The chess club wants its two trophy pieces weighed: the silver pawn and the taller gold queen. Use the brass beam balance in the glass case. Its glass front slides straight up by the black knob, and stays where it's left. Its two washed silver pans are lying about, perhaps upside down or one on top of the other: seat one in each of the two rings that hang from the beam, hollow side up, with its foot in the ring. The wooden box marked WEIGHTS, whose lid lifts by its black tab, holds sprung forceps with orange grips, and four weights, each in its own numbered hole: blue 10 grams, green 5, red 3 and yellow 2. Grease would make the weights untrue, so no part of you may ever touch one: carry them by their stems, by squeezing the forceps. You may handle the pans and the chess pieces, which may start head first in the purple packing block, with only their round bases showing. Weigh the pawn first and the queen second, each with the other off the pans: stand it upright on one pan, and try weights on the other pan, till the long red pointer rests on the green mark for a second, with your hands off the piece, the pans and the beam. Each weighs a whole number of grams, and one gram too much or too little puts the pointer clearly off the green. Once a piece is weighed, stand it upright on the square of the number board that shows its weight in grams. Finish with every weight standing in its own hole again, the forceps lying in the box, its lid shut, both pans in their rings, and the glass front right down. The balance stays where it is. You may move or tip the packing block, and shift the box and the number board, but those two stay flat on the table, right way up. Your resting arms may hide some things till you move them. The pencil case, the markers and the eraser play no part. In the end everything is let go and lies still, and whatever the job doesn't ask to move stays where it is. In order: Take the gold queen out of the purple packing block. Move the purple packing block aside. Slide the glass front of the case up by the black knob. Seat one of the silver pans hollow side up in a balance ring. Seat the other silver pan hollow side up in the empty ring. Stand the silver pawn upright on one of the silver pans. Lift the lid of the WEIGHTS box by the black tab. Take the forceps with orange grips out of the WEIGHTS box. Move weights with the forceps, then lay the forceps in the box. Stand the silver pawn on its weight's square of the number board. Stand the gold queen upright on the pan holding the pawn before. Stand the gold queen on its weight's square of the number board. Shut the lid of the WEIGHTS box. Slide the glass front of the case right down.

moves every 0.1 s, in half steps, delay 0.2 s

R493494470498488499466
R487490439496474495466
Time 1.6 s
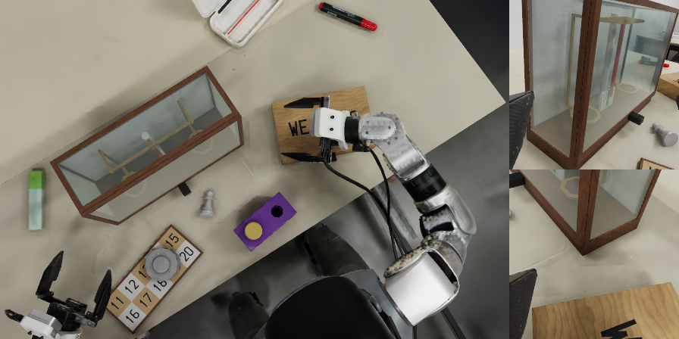C579 R517717312408539510507489599082e584702268 L436699255534491594593490465082e464701198

R486488436496472495479
R485488431493470496500
R485488424493468496500
R487490432493472496500
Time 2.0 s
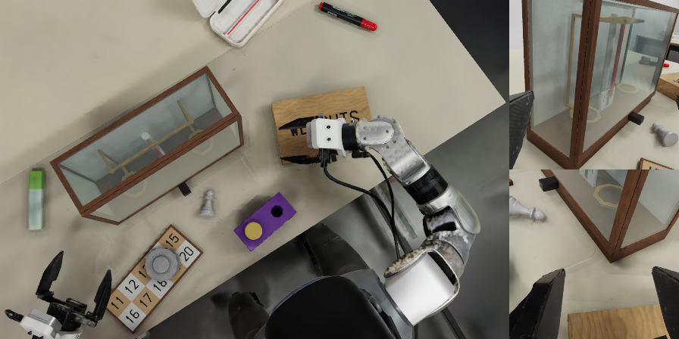C579 R515715304409541498493490599049e586701269 L436699255534491594593490465082e464701198

R486490429493470496500
R485490424492468495500
R487490432494470494500
R487488432494470494500
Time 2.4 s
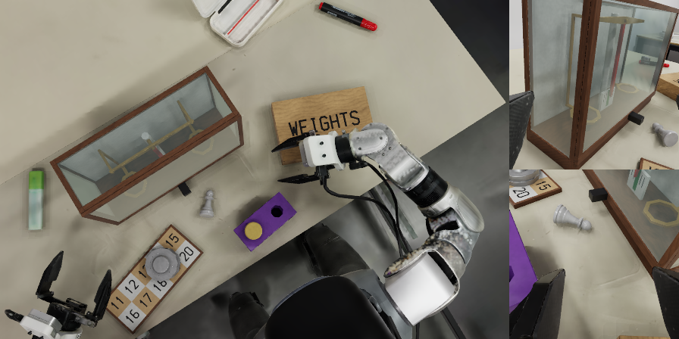C579 R513713293411542482478493597049e586700269 L436699255534491594593490465082e464701198

R488488433494472494500
R488490433493472496500
R493494455495482497500
R494496465495484497500
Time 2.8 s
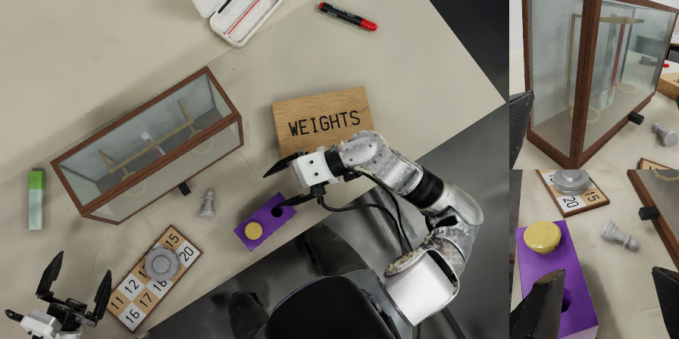C579 R510711281417544465459497591049e585698272 L436699255534491594593490465082e464701198

R494496468497486498500
R494496465497486498500
R496496469498488496500
R496496473497488498500
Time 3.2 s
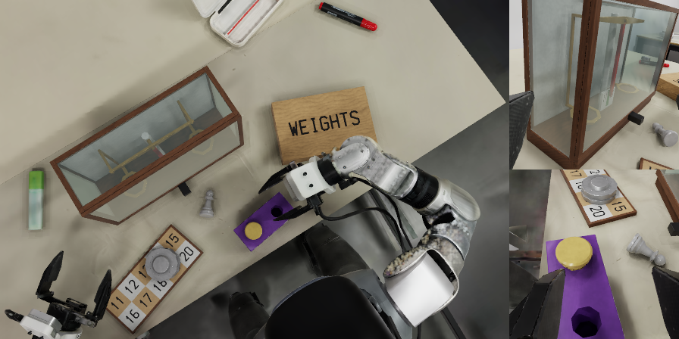C579 R509710275421544457452498588049e584698273 L436699255534491594593490465082e464701198

R498498477497490498500
R497498479497492498500
R497498479497492498500
R496496481497492498500
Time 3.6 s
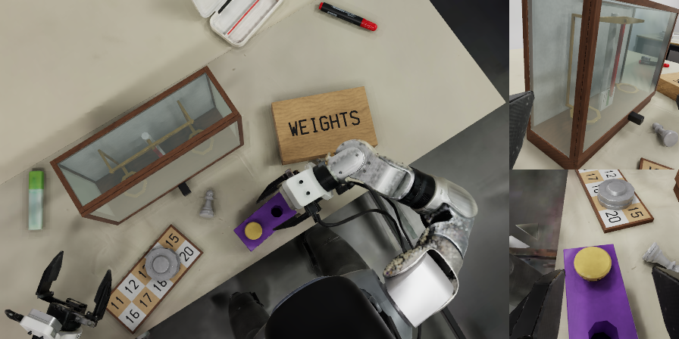C579 R509709272424545453447499585049e583698274 L436699255534491594593490465082e464701198

R497498486497494498500
R498498492
R499500494
R500500496
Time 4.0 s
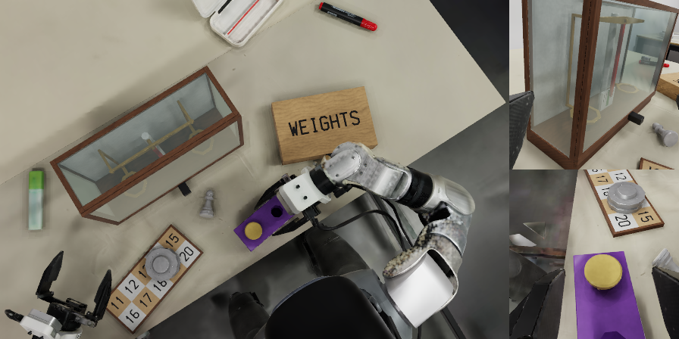C579 R508709270426545450444501583049e582698275 L436699255534491594593490465082e464701198

R500500496
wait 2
R490516494
R480530490
R483528494
R483528496
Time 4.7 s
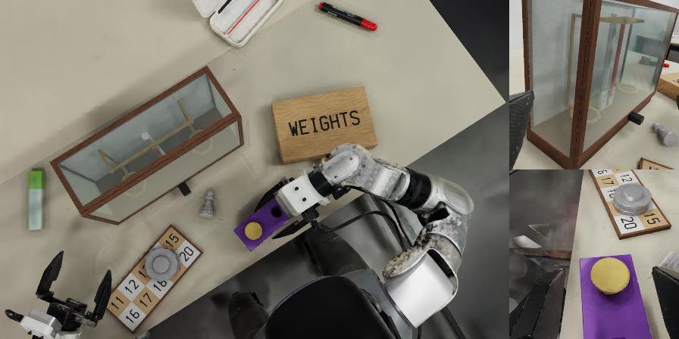C579 R507710267427544447443503582049e581699275 L436699255534491594593490465082e464701198

R483526496
R483526496
R488520500
R491516499
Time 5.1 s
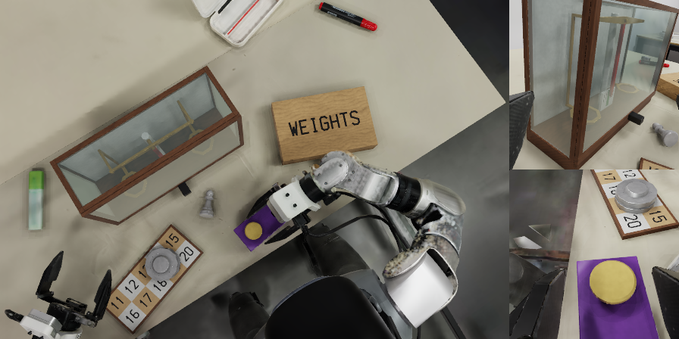C579 R504715266427544448443503582049e579701274 L436699255534491594593490465082e464701198

R491514499
R491514499
R491516499
R491516499
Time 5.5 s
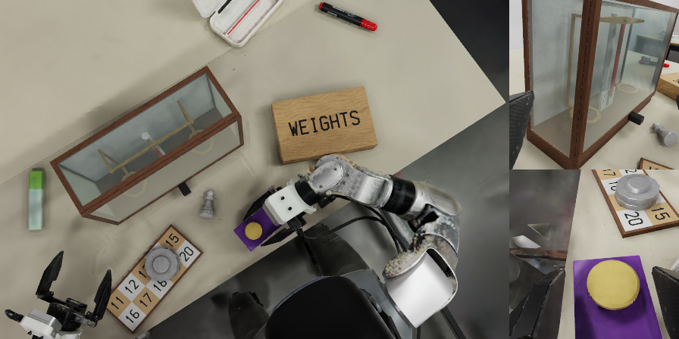C579 R503717266427544448443503582049e579702273 L436699255534491594593490465082e464701198

R494514498
R496510500502500501494
R497506501502500501494
R499504502502502501488
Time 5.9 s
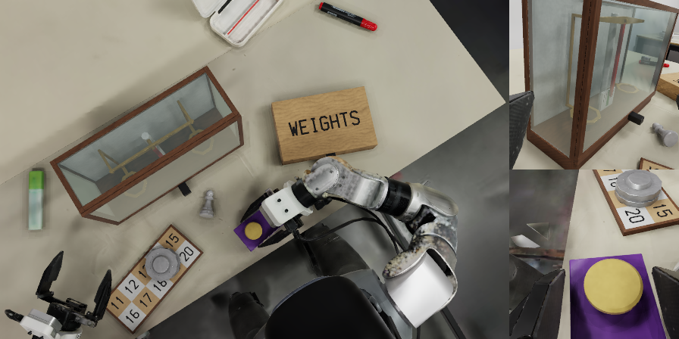C579 R502719265427544448443503582046e578703273 L436699255534491594593490465082e464701198

R499502502502502501488
R500502500502500501488
R500500500502500501488
R501500498500500500488
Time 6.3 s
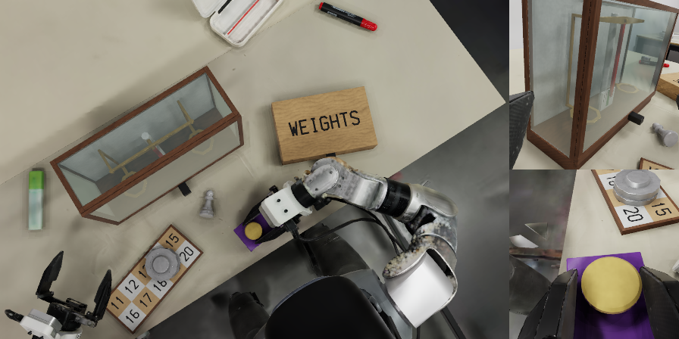C579 R502720265426544449444502583033e578703272 L436699255534491594593490465082e464701198

R500500500500500500494
R500500500500500500494
R500500500500500500494
R500500500500500500504
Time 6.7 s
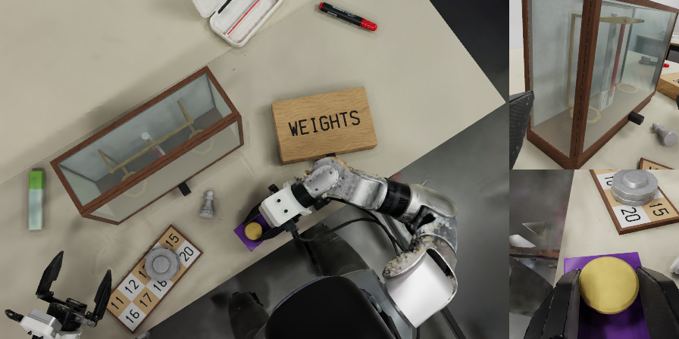C579 R501720266426545449444501583030e578703272 L436699255534491594593490465082e465701198

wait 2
R500472500 L530482510491496487466
R500444500 L558462521481494474466
R500428500 L581448529483500468479
R502430501 L585444534488504466500
